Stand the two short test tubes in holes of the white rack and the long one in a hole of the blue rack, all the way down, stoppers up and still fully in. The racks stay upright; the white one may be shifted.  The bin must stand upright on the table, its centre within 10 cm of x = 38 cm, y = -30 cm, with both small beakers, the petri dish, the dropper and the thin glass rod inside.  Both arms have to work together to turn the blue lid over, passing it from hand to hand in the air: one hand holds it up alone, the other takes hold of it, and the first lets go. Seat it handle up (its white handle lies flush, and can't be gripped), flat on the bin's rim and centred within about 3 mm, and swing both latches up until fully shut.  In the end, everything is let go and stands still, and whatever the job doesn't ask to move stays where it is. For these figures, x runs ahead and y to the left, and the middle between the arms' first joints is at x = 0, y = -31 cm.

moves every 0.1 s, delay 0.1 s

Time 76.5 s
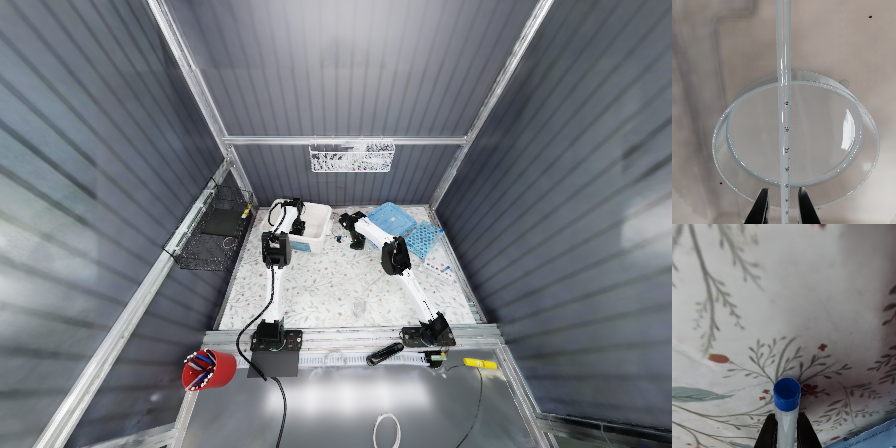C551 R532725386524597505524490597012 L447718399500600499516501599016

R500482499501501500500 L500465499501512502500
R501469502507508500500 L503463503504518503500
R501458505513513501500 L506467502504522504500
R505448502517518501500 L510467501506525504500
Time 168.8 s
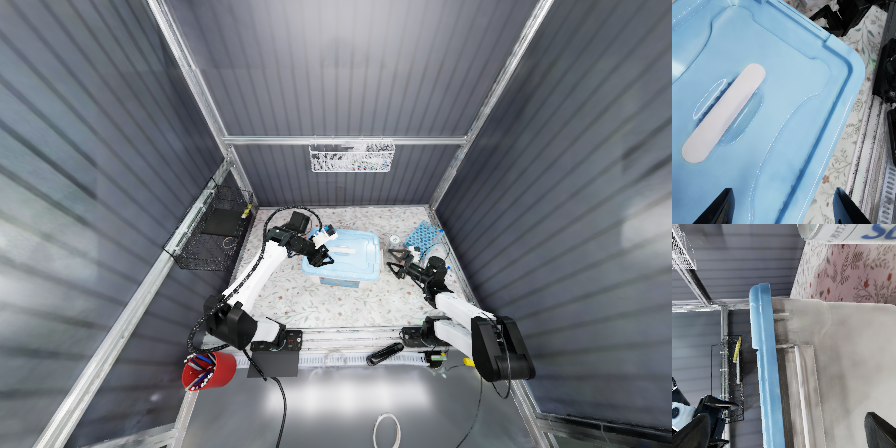C551 R556686351427518566513598488092 L490666341572568511541471414061

L488470511498484477505
L487471511498485477507
L486471512499485477505
L485471512499485477507
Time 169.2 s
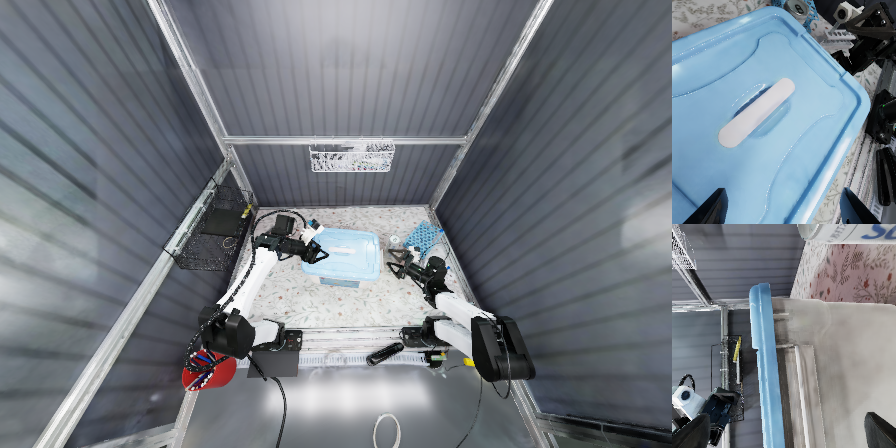C551 R556686351427518566513598488092 L484664346580556523552456427070

L484471511499485477505
L483469512500485477507
L482470512500485478505
L482470512500486478507
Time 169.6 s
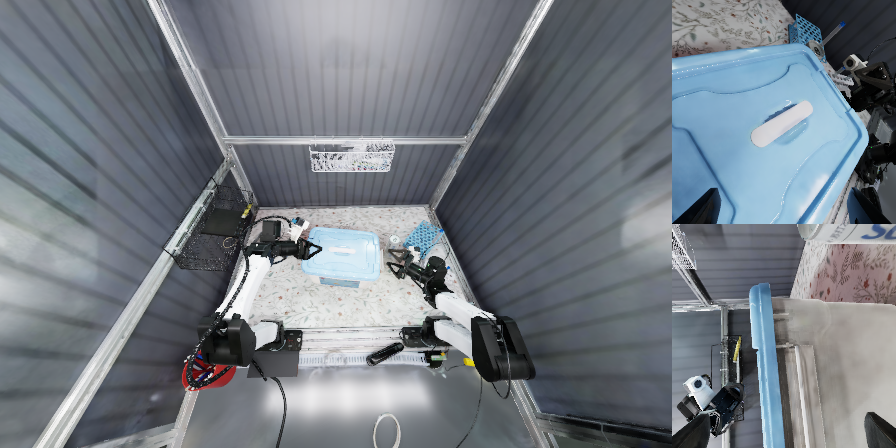C551 R556686351427518566513598488092 L476663351582543537556441442078

L481471513500486479505
L480473512500486479507
L480475512501486480505
L480478511501485480507
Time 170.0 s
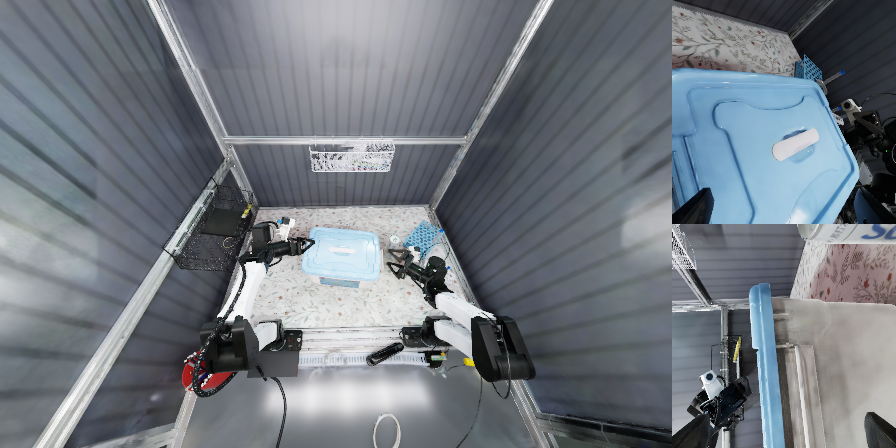C551 R556686351427518566513598488092 L468664356581532550554427459087

L481480512501485480505
L482484511501486480500
L483486510501487480500
L484491509501488481500
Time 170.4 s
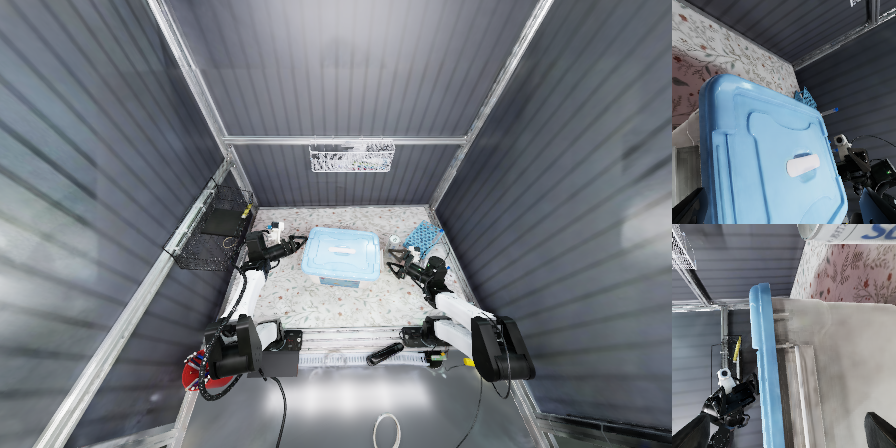C551 R556686351427518566513598488092 L461668360576522561545414476092

L484495508500489481500
L485502508498491481500
L485507508497492481500
L491495506501495487500
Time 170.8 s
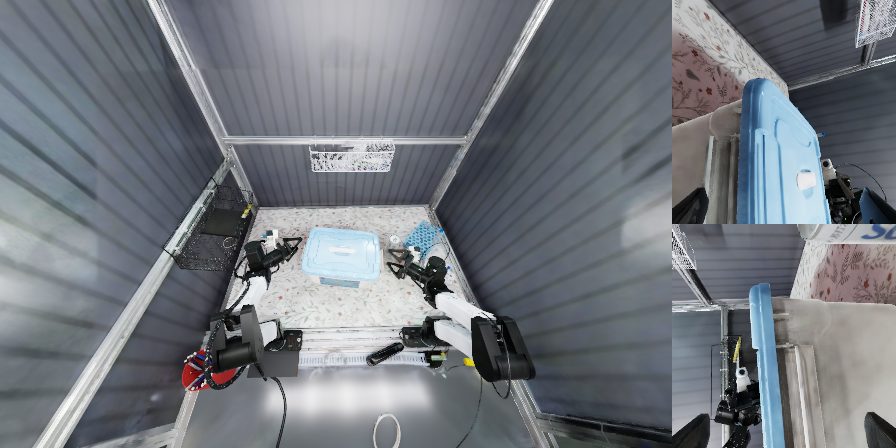C551 R556686351427518566513598488092 L456677362571516568529404493092

L494493504502496489500
L495489504504497491500
L494497503501497490500
L496495502502498493500
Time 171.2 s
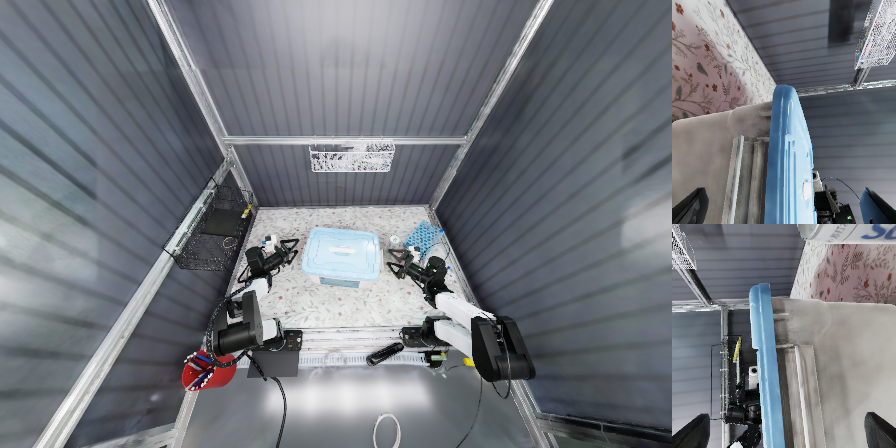C551 R556686351427518566513598488092 L454683363569513571517401502092

L498490502503499494500
L499488502505500495500
L499492501504500496500
L499494500503500496500
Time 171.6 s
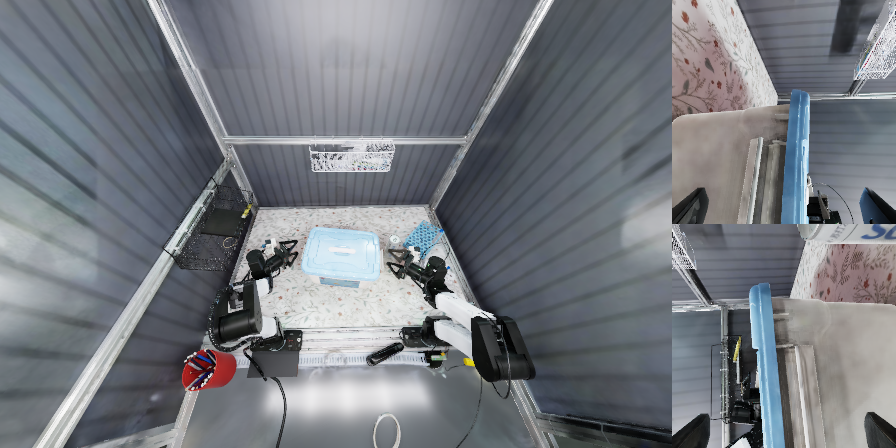C551 R556686351427518566513598488092 L453686363569512572510401507092

L500490500504500497500
L500489501504500497500
L501491501504500497500
L501492501503500497500
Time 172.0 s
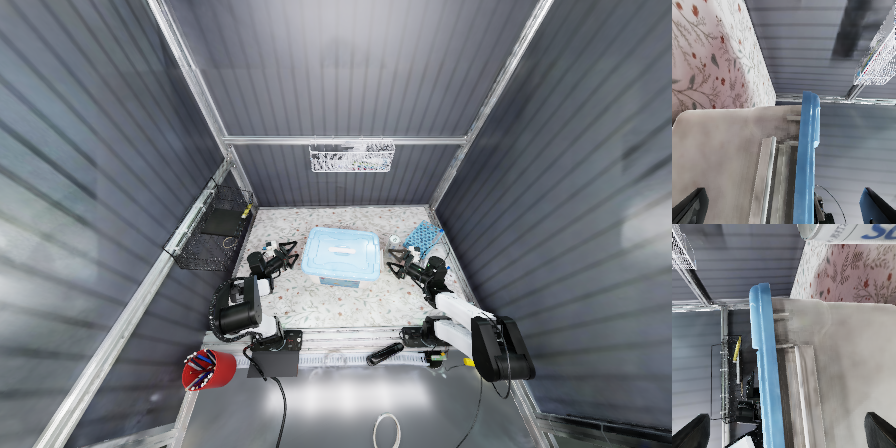C551 R556686351427518566513598488092 L453688363568511572506401510092

L501490500504500499500
L501486501505501500500
L500485501506501501500
L500485501506501501500
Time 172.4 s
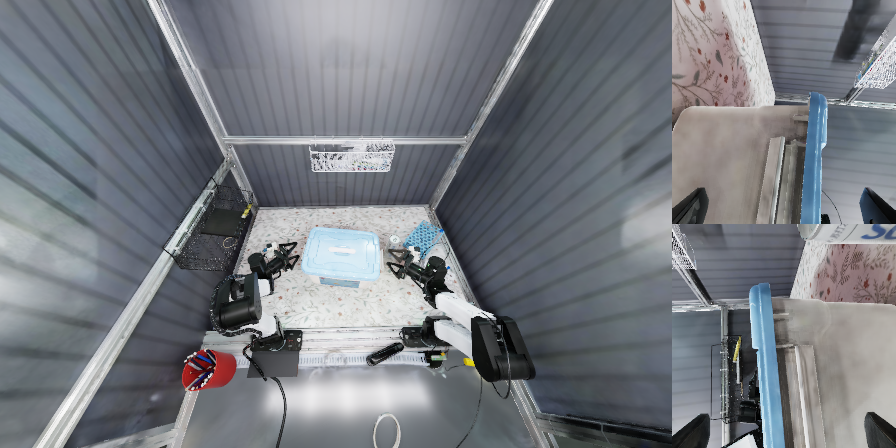C551 R556686351427518566513598488092 L453689363569511572503401512092

L501485501506501501500
L501485501506500501500
L500486501506500501500
L500487501506500501500
L500491501504500501500
L501495501
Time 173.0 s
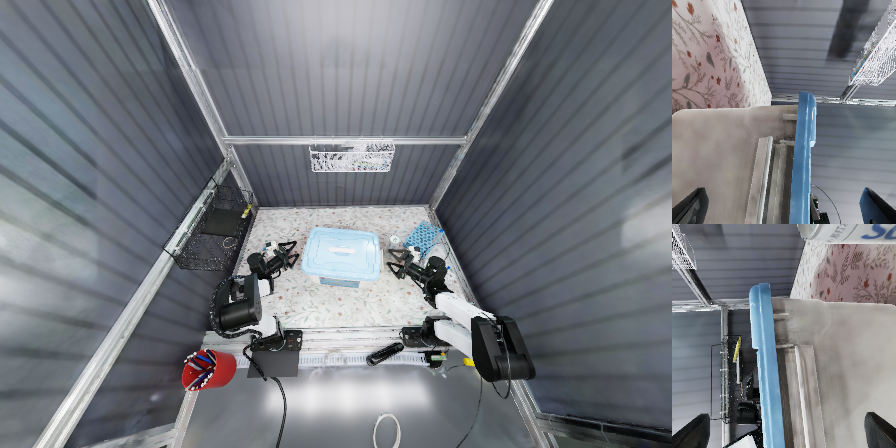C551 R556686351427518566513598488092 L453686363569508572504400507092

L501497501
hold
hold
hold
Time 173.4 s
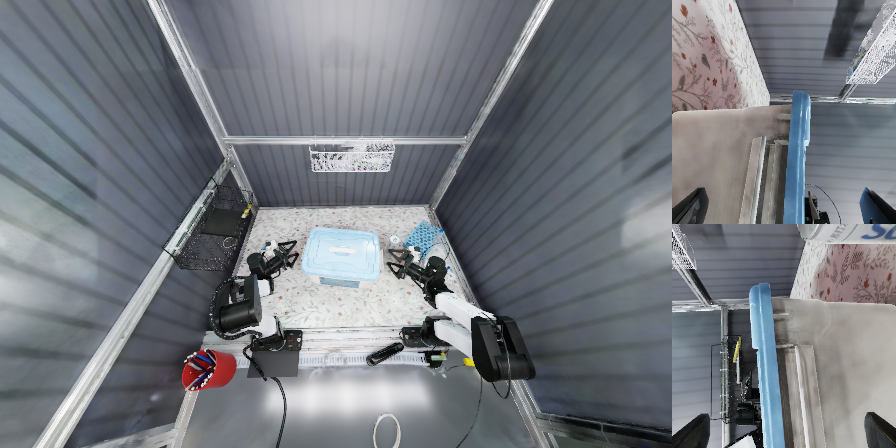C551 R556686351427518566513598488092 L453686363569508572504400506092

R492500502
R484500504
R478499506 L508500500
R478496509 L516500499
R484491512502504501500 L523500498
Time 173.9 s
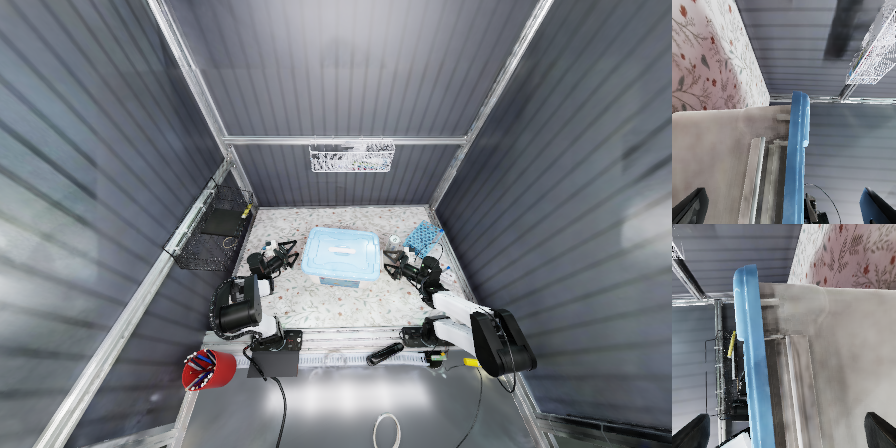C551 R549689350425520563515598486092 L455685363569507572505400506092

R488488513503504501500 L524502497
R490484514504504502500 L518505497499497499500
R490483513505504502500 L513506498498497499500
R492484511504503502500 L509506498499496499500
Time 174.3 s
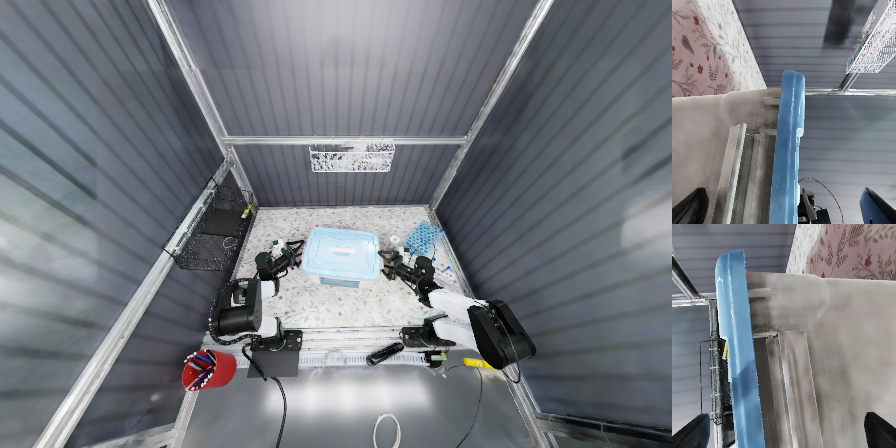C551 R545690351426521563515598485092 L462684363570507571505400505092

R495485510504503502500 L510505498499497500500
R500484509504503502488 L507504497499498500494
R503485507504502502488 L502503498499498500494
R505486506504502502485 L496503498500498500487
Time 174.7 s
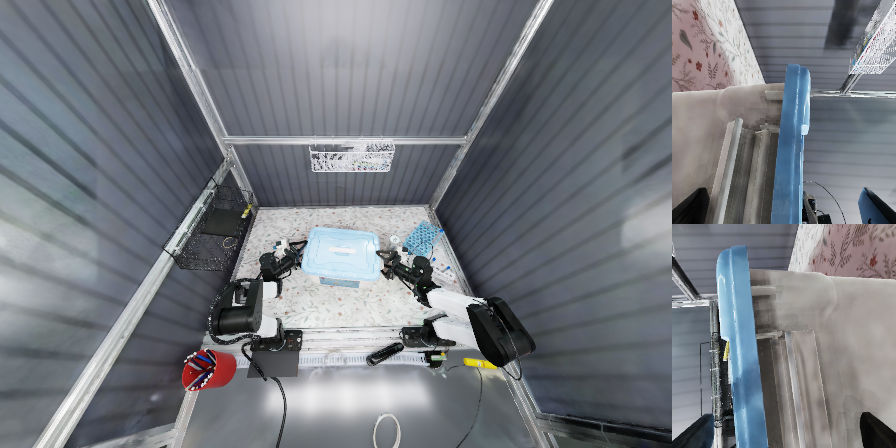C551 R544689351426521564515598485081 L465685363569508572504400507087

R506486505504501502491 L495501498501498500490
R507486504504501502487 L493500498501499500484
R507488502503500501491 L493500498501499500489
R506489500503499501487 L491499498502500500485
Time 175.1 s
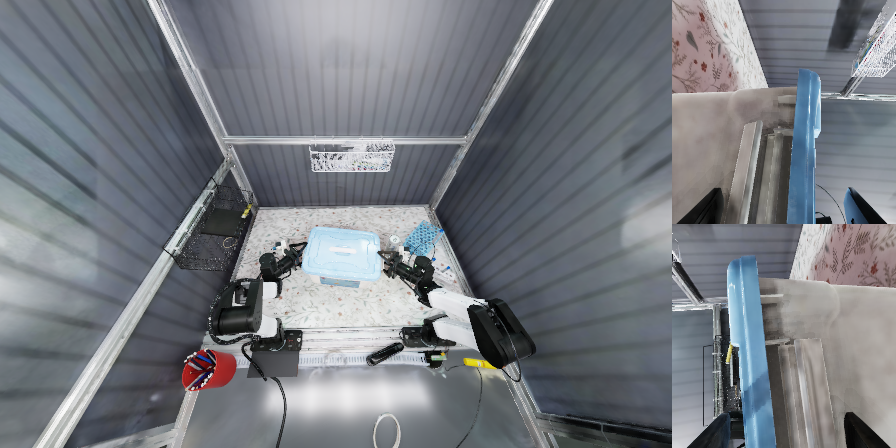C551 R546688352427520566514598486064 L463686363568509573504400508067

R506491499502499501491 L493498497502501500490
R505491498502498501489 L496498496502502500486
R504490497502498501493 L496498496501503500491
R503489497 L496495497501502500495
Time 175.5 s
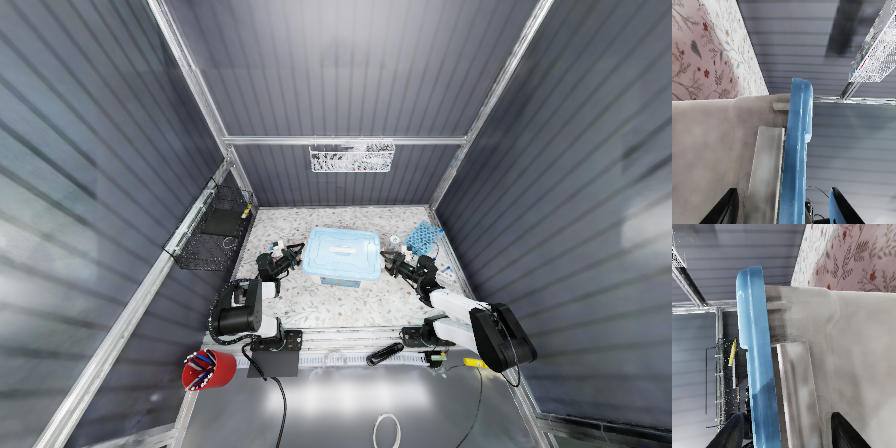C551 R548687353428519566513598487049 L461685363568508573504400507049

R502488498 L496492498
R501487499 L499489498
R500485500 L500488499
R498482502 L502488499
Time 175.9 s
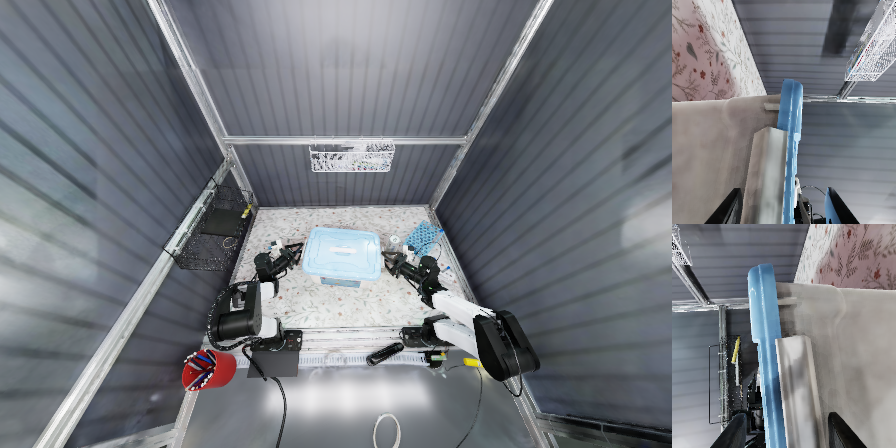C551 R549685351427519566513598486048 L460682363568507573504400506049

R497479503 L502490499
R497480504503499500500 L502496499
R498481504504499501500 L502501499
R499482504505499501500 L502504499
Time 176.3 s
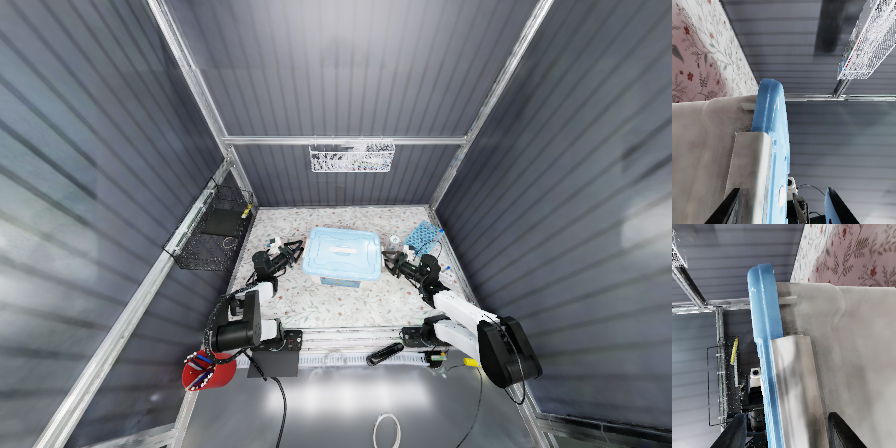C551 R549684351428521566514598484048 L460679363568506573504400504049

R499482504505499501500 L501504499
R498482504505499501500 L500503500
R497482503505499501500 L500502500
R498483503505499501500 L501502500
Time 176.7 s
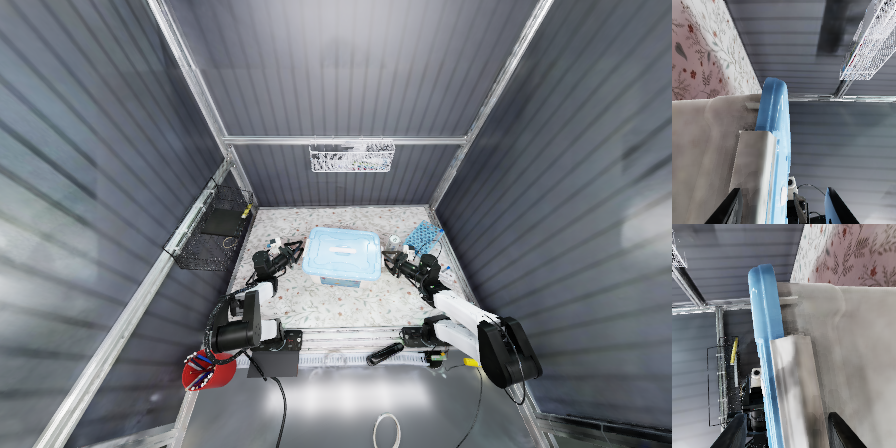C551 R549684352428521566514598484048 L460679363568507573504400506049

R499486503504499501500
R499493501
hold
R500505499
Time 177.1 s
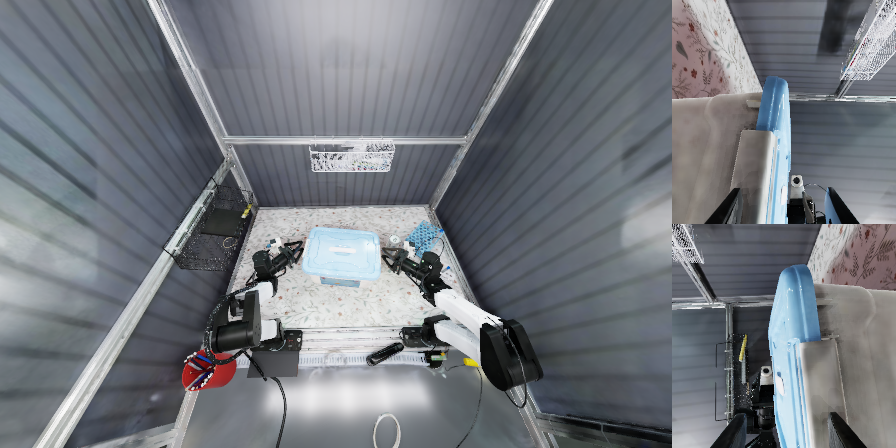C551 R548679352427517566513599489048 L460679363568507573504400506049

R501505499
R501505499
R500505499
R500504499
R500504499
R501504499
R500504499
R500504499
R500504499
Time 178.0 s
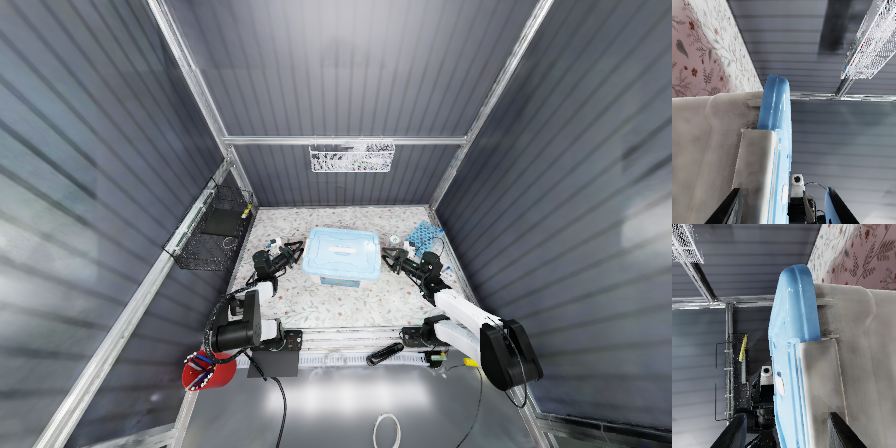C551 R548679352426517566513599489048 L460680362569507572504400506049

R501504499
R498503500 L502499500
R495501500 L505498499
R493499501 L506497499
R492497502 L508496499
R491496502 L508495499
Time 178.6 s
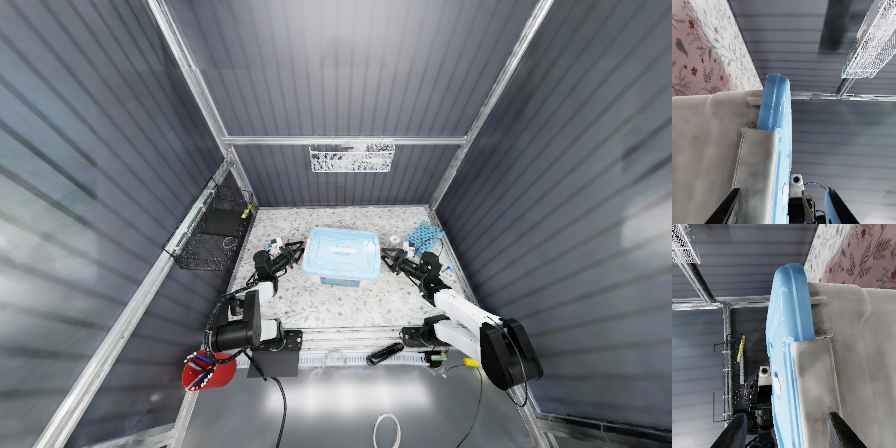C551 R548680352427518566514598488048 L461680363568508573504400506049

R490495502 L510495498
R491494501 L511495496
R491493500 L511495495
R495492499500498502500 L508495494501504499500
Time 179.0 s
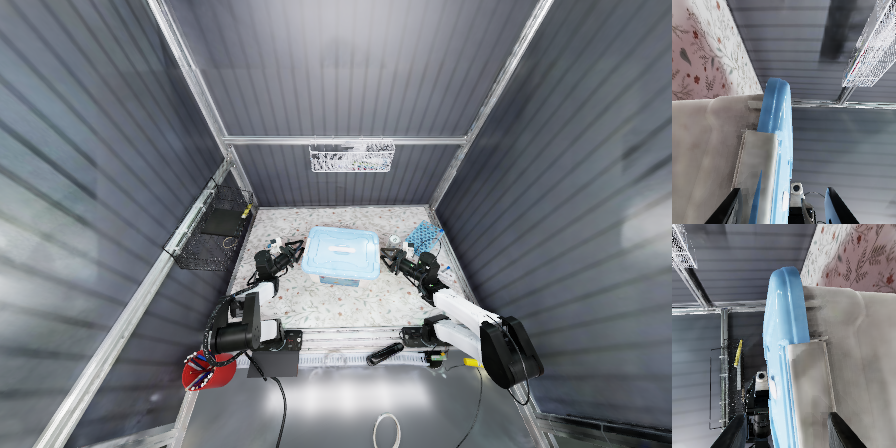C551 R547681353429519568515598487048 L461680364565508576505400507049

R499492498501497502500 L503496495501505499500
R506493497500497502500 L497496495501505499500
R513493496500497502500 L490496496501505499500
R516492495500497501512 L487495497500504500512
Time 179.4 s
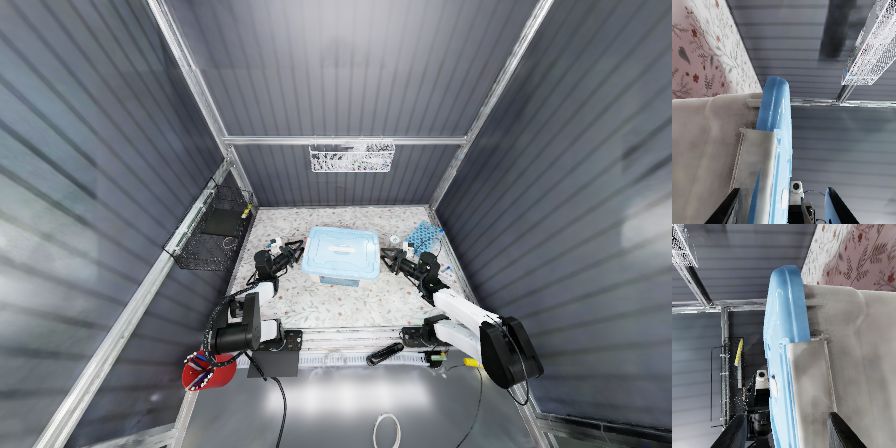C551 R549680353428518567513598488048 L460679363567508574504400506049

R515493495500498500512 L485495500500502500512
R511496494499497500507 L488495500500502500507
R508497495498497500500 L491497499
R505497497 L494499498
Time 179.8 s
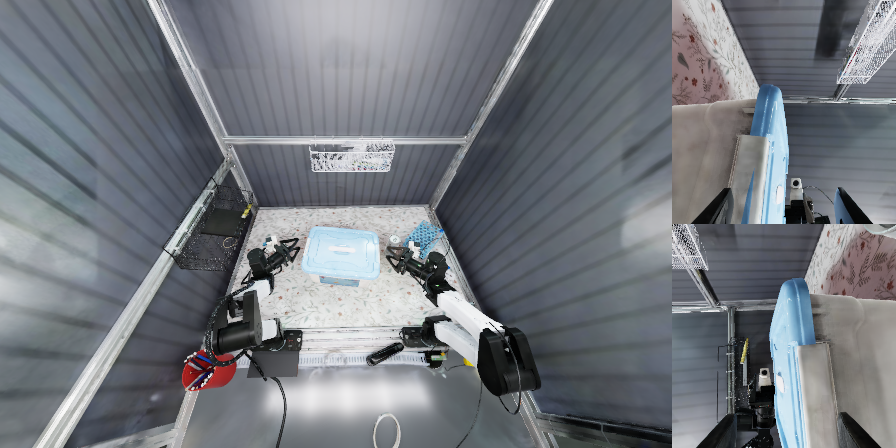C551 R554678352427517567513599489060 L455677364568507573504400505061

R505496498499498499509 L494500499499501500509
R506493499500499499509 L493500499499501500509
R508491500500500500505 L490498500
R508489500 L490498501
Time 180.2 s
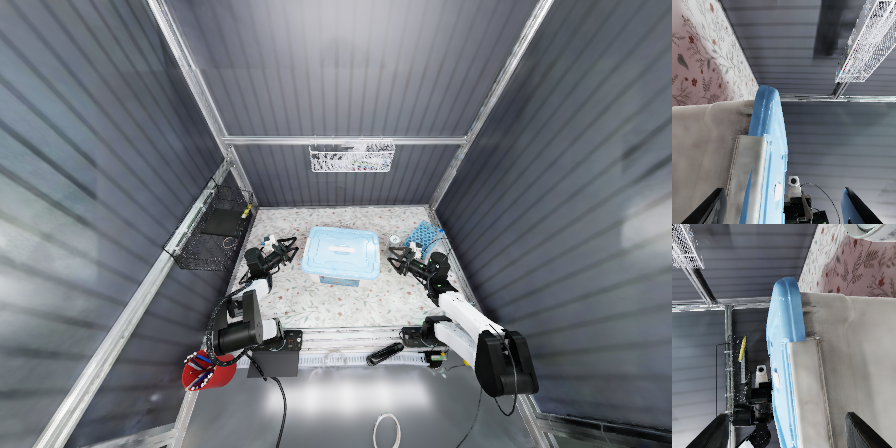C551 R556679351427518566513598488069 L453676364569507572505400505069

R506489501 L494500500
R503490501 L497502500
R501490502 L499503499
R501490502 L498503499
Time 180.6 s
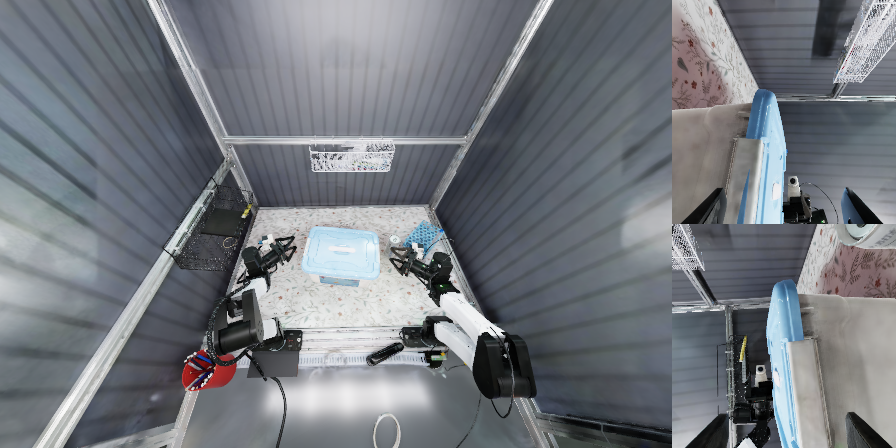C551 R557679351426518565513598487069 L452675364569507572505400505069

R501489503 L498502500
R501489503 L498502500
R501491503 L498502500
R501495501
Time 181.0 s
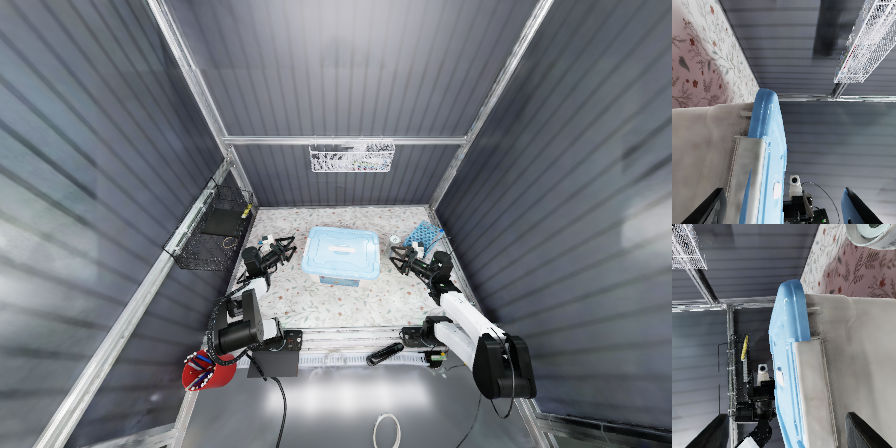C551 R557676351426517565513598488069 L452676364569507572504400505069

hold
hold
hold
hold
